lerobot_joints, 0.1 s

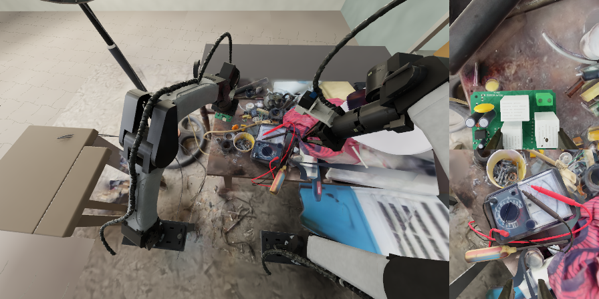R joints -12 88 82 -75 -23 -65, 303 -229 203, 23 35 -91, 82 -57 -1, 22. L joints -23 134 109 -40 -4 -6, 514 24 54, 42 -11 -90, -28 -96 -1, 45. Camera 66 -18 574, 43 7 -90, 9 -100 -3
{"right_j1.pos": -12.5, "right_j2.pos": 87.6, "right_j3.pos": 81.6, "right_j4.pos": -74.7, "right_j5.pos": -22.9, "right_j6.pos": -65.2, "right_grip.pos": 24, "left_j1.pos": -23.1, "left_j2.pos": 133.5, "left_j3.pos": 108.5, "left_j4.pos": -39.5, "left_j5.pos": -3.5, "left_j6.pos": -5.8, "left_grip.pos": 49}

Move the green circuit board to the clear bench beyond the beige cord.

{"right_j1.pos": -12.5, "right_j2.pos": 87.6, "right_j3.pos": 81.6, "right_j4.pos": -74.7, "right_j5.pos": -22.9, "right_j6.pos": -65.2, "right_grip.pos": 23, "left_j1.pos": -23.1, "left_j2.pos": 136.0, "left_j3.pos": 106.4, "left_j4.pos": -36.7, "left_j5.pos": -2.3, "left_j6.pos": -5.3, "left_grip.pos": 37}
